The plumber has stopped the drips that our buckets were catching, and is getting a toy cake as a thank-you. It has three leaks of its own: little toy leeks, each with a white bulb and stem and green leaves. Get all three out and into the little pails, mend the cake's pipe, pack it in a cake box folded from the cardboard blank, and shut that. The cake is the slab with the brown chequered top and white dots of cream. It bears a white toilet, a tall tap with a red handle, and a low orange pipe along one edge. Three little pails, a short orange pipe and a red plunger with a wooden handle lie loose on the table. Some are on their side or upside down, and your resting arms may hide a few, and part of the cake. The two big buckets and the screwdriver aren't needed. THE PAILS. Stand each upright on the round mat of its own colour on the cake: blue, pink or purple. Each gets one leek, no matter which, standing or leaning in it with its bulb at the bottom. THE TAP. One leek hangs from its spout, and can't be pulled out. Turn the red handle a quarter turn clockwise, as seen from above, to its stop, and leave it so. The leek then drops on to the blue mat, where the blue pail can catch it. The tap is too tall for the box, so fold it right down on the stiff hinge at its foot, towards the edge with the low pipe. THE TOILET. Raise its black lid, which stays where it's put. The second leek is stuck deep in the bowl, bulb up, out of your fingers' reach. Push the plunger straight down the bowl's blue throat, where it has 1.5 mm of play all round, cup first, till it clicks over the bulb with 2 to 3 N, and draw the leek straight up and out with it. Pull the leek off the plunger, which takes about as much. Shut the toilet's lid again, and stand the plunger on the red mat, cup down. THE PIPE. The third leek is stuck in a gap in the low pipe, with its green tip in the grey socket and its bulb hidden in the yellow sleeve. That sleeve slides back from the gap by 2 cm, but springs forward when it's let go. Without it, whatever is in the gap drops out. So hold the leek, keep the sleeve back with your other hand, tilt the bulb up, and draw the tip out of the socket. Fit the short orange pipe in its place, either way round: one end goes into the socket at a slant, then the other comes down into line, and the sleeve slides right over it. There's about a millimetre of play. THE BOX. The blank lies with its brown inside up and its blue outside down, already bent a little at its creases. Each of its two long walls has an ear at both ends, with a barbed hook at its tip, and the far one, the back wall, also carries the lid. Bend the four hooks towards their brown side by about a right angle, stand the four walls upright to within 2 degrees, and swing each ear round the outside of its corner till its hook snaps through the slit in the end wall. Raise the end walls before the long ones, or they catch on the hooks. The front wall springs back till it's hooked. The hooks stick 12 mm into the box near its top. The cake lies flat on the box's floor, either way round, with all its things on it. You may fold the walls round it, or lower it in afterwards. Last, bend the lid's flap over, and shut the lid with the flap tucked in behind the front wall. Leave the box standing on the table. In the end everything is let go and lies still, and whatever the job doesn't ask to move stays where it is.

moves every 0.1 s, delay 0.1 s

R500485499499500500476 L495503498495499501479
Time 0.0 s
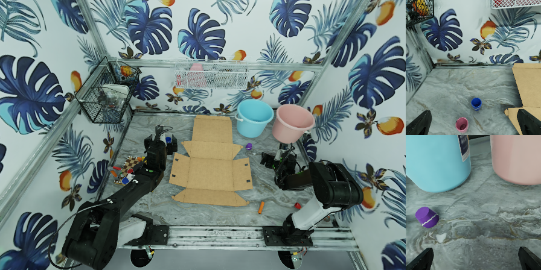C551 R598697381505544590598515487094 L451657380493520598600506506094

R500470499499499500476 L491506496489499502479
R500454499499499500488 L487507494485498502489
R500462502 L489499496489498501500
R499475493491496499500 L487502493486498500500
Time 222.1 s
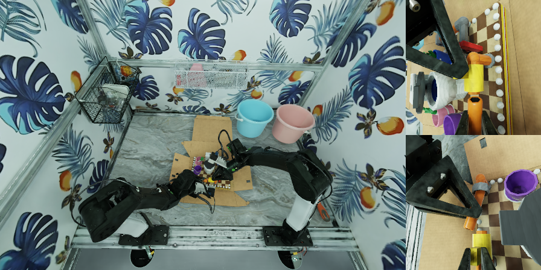C551 R514694344425563479510543590013 L502699344558560555490573432014

L500501504501493505500
L500501506501492505500
L500502506500491505500
L500502506500491506500
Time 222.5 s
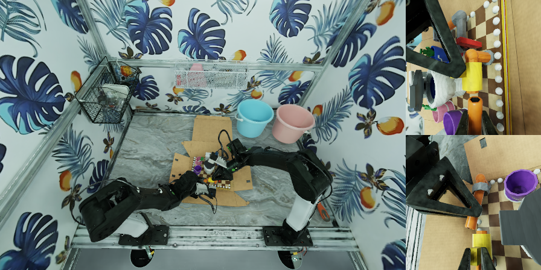C551 R514694344425563479510543590013 L502699344553562558489573433014

L500502506500491506500
L500502506500491506500
L500503506501490506500
L500503506501490506500
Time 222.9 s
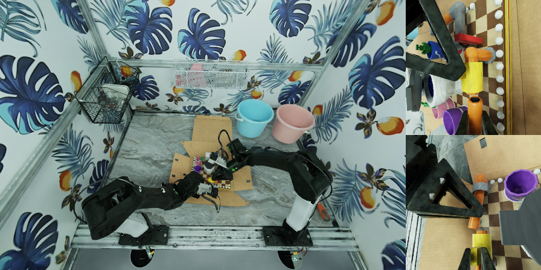C551 R514694344425563479510543590013 L502700345545565561489573432014

L500502506501490506500
L500501506501490506500
L500501506501491505500
L500501504501493504500
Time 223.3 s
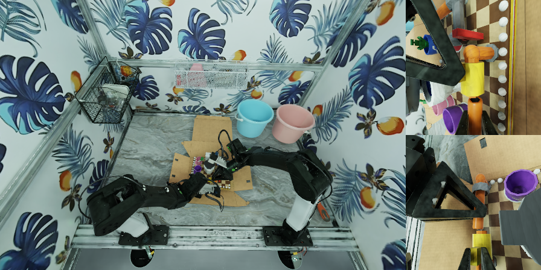C551 R514694344425563479510543590013 L502700346537567565489572432014

L500501503500495502500
L500501503500496502500
L500501503500496501500
L500501503500496501500
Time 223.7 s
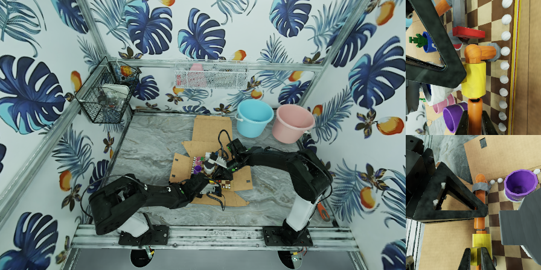C551 R514694344425563479510543590013 L501700346535567565490572432014

L500501503500497501500
L500501503500497502500
L500501503501497502500
L501501502501497502500
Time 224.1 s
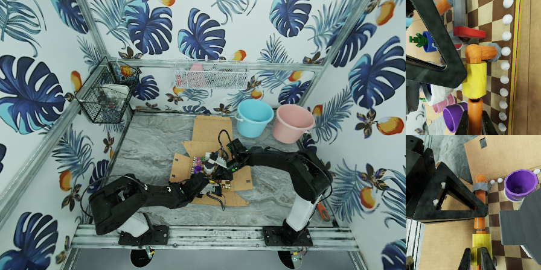C551 R514694344425563479510543590013 L501700346535567565490572431014

L500501503501497502500
L500501503500497501500
L500501503500497501500
L501501503
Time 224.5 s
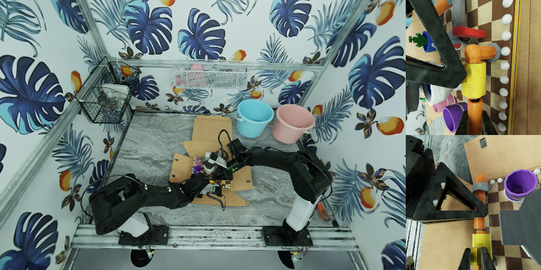C551 R514694344425563479510543590013 L501700346535567566490572432014

L501501502
L501501502
L501501502
L501501502
L501501502
L501501502
L500501502
L500501502
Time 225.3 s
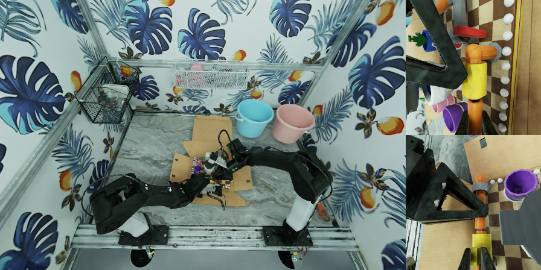C551 R514694344425563479510543590013 L501700346534567566490572431014

L500501502
L500501502
L500501502
hold
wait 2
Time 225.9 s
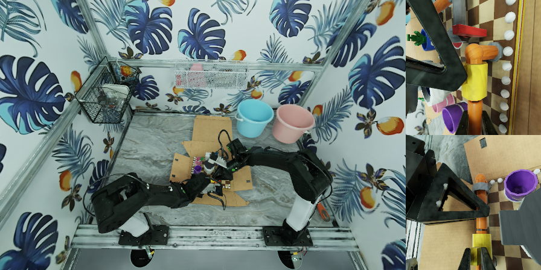C551 R514694344425563479510543590013 L501701347533567566491572431014

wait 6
R498499501
R496499501
R494498502499500501500
R492498503498501501500
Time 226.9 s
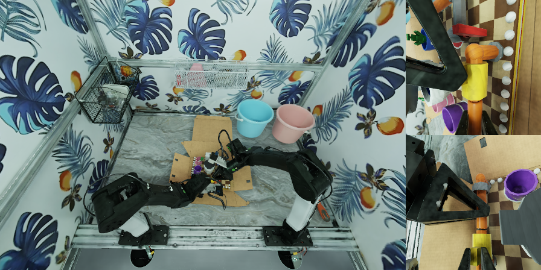C551 R514694344426563479511543590013 L501701347533567566491572431014

R493498503497501502500
R494498503498501502500
R495498503498501502514
R495498502498501502508
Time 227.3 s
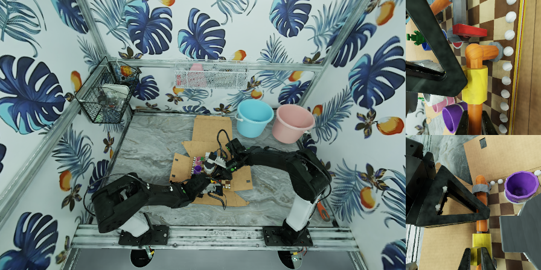C551 R513694344426564479511543589017 L501701347533567566491572431014

R496498502
R496499502
R496499501
R496499501500499503500
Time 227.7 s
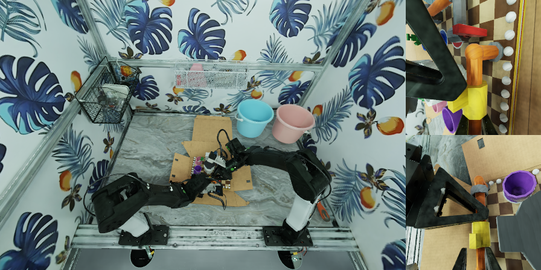C551 R513694344426564479513544589021 L501701347533567566491572431014

R496499501500499503500
R496499501500499503500
R496499501500499503500
R496499501500499503500
R496499501500499503500
R496499501500499503500
R496498501500499503500
R496497501500499503500
R497497500
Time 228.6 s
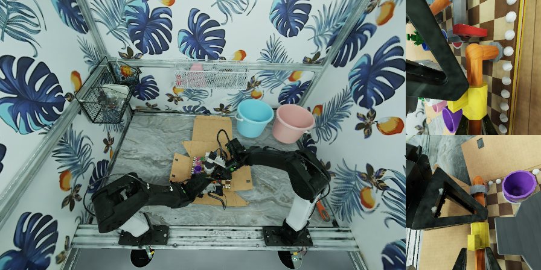C551 R512695345426563478512545589021 L501701347533567566491572431014

R498497500
R498497500
R498497500
R498498500
R498498500
R498498500
R498497500
R499497500
R499498500
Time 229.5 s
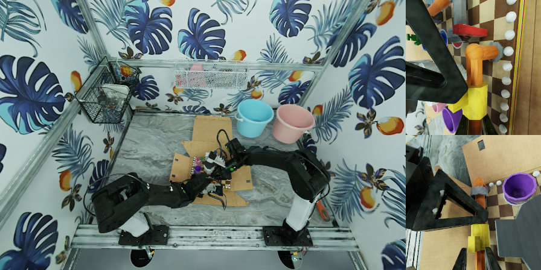C551 R512694345425563478512545589021 L501701347533567566491572431014

R499498500
R499498500
R499498500
R499498500
R499498500
R499498500
R499498500
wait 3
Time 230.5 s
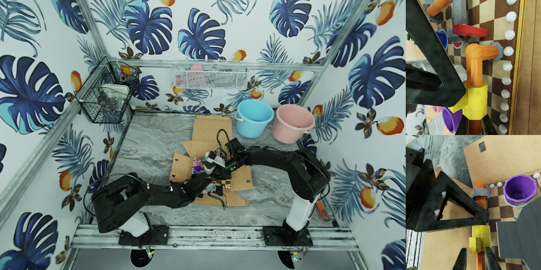C551 R512694345425562478511545589021 L501701347533567566491572431014

hold
R502498500 L500499500500500500514
R504497501 L500499500500500500510
R506495501 L501500500500500500506
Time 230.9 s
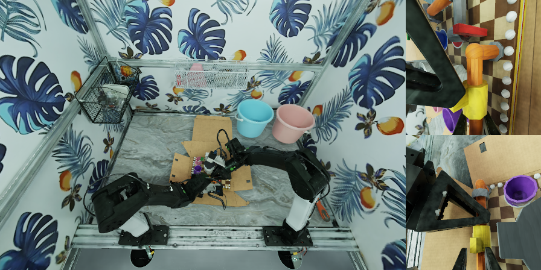C551 R512694345424562478511545589021 L501701347532567567491572432025

R509494501
R508494501
R505495499
R503495498
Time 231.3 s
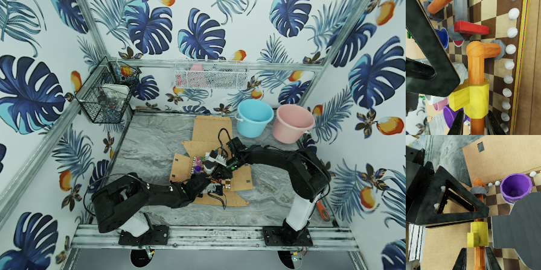C551 R513693345425562478511546588021 L501701347532567567491573432024

R502495498
R502495499
R502495499
R502495499
R502495499
R502495499
R502495499
R502495499
R501495499
R501495500
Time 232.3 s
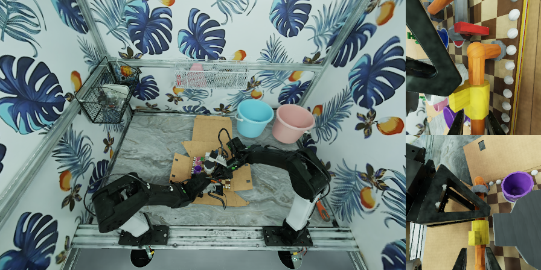C551 R514693345425562477511546588021 L501701347532567567491573432024

R501496500
R501496500
R501496500
R501496500
R501497501
R500497500
R500497500
R500498500
R500498500
hold
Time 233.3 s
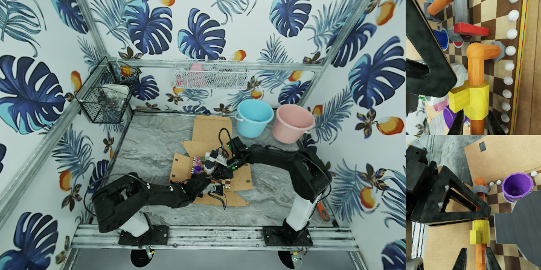C551 R514692345425562477511545588021 L501701347532567567491572432024

hold
hold
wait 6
R514494500500500499500 L495492492
R527487501500501498500 L491483483
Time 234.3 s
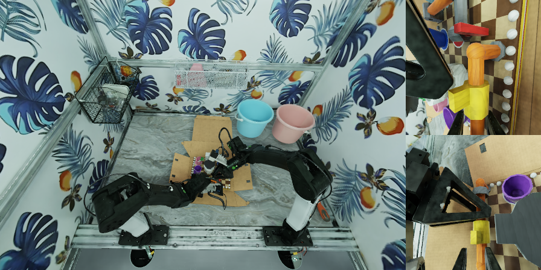C551 R514692345425562478511545589021 L501701347532568567491572431024

R532484501500501497500 L490479480
R536490493500501494500 L489480485500495496500
R537499485499501491500 L487488492498490496500
R542506479499502489500 L487492495497487495500
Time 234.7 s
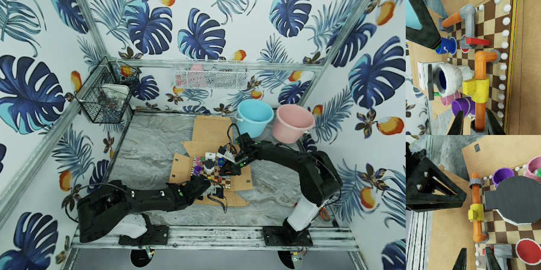C551 R524686347425564482514543589021 L501694341535566566494572431024

R535512481498502489500 L490492498499489495500
R536515481498502488539 L495488502500489492500
R538515482498503487539 L498486505500487490500
R546515479498504485520 L500485506499486488500
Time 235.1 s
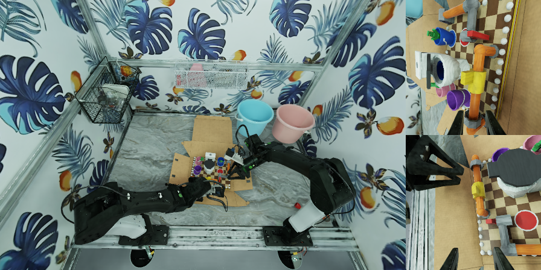C551 R535686343429569485520540589059 L500693340533567567505570428024

R536513483498503488500 L500486505500488490500
R536513482498502487500 L499488505500488490500
R539515480498502487500 L498488505500487490500
R547515478498503485500 L499487506499486488500
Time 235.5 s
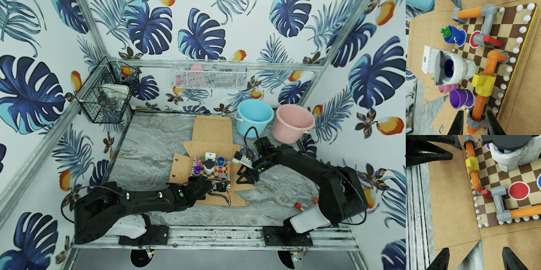C551 R546687340435575490528536589059 L501691340532565569519567428024

R537513481497502488500 L499488506500488491500
R536513480497501487500 L499489505500488491500
R539515477496502487500 L499490505500487491500
R546515474496503485500 L499489505499486489500
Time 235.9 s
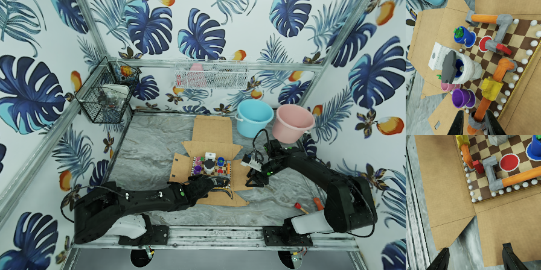C551 R557688337442581494535531588059 L502688341532563571533563430024

R536512478496502488500 L498492505500488492500
R535512478496501488500 L497492505500487492500
R538513476495501487500 L498492506499487491500
R546514473495502486500 L499491506499485489500
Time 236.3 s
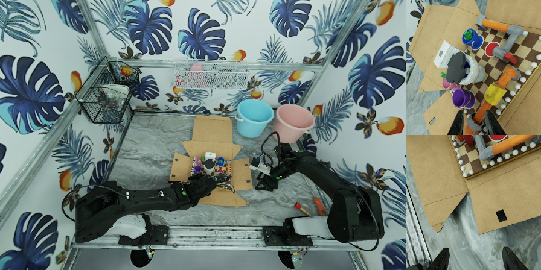C551 R569689334449586499543526586059 L503686342530561573547557433024

R534511477495501489500 L498492506500488492500
R534511475494500489500 L497494505500488492518
R537512474494500488500 L497495505499487491518
R544512471494502487500 L498494506499485490510
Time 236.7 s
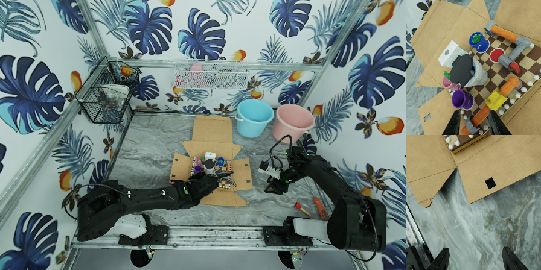C551 R580689330458590503549520584059 L504684343528560575559551437041

R533511475494500489500 L498494505500488492500
R531511474494499490500 L498495505500488492500
R534511473493499489500 L497496505500487491500
R542511471493501488500 L498496506500485490500
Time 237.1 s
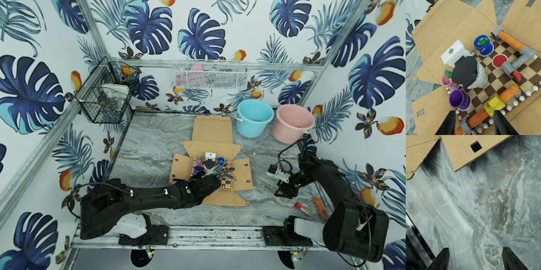C551 R592691327467594506555514582059 L505684343526559576570543442041

R531509475493499491500 L497496505500488492500
R530510474493499491500 L497496505500487492500
R532510473493499491500 L497497505500487491500
R538511471493501490500 L498498506500485490500
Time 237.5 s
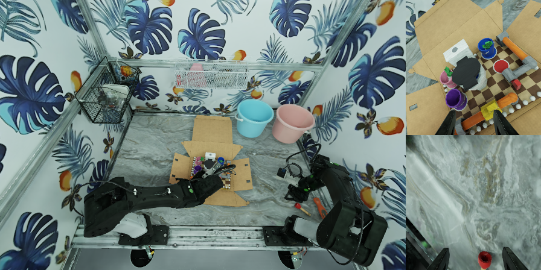C551 R603691323476597508560508579059 L506683344524558577579534450041

R528509476493499492500 L496498505500488493500
R524509478494498493500 L496497505501489493500
R523509480494498493500 L496497505501489494500
R524509480495500494500 L496498505501490495500
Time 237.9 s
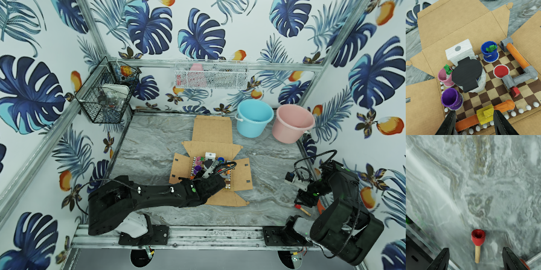C551 R613692319485598509564503577059 L506684345522558578587525457041

R521509482495499494500 L497498505501491496500
R516509484494498496500 L496497504501492496500
R512509486494498497500 L495497504502493497500
R509508487494499498500 L495497503502493498500
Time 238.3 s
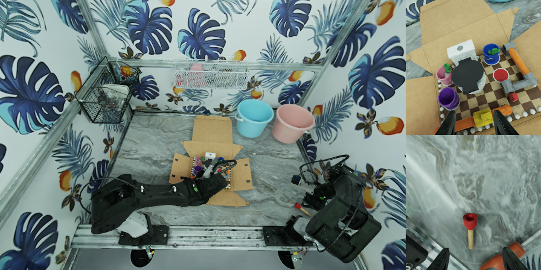C551 R619693317490599510565499576059 L507684345521558579590520462041

R507508488494499499500 L495498503502494500500
R503508489494499500500 L497498504501490495500
R501508490494499501500 L498498506500485491500
R499508490494499501500 L498499507499480487500
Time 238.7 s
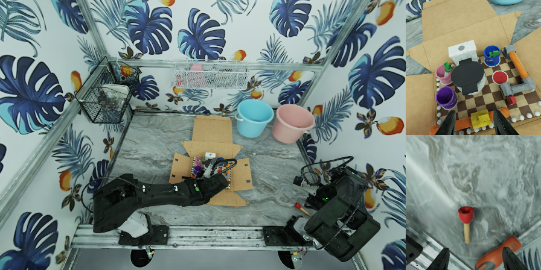C551 R622693316493599510564496577059 L508684346519558579594513468041

R498508490494500502500 L499499507498478484500
R498508490494500502500 L495499505499483489500
R497508490493500502500 L492499504501489494500
R497508491493500502500 L491499503502493499500
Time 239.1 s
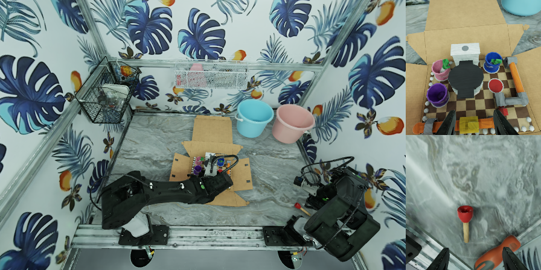C551 R622693316494599510564496577059 L510684347515558580599498483041

R497508491494500502500 L492498502503496502500
R497508491494500502500 L492499502503497503500
R497508491494500502500 L492499503503497504500
R497508491494500502500 L492498503503497504500
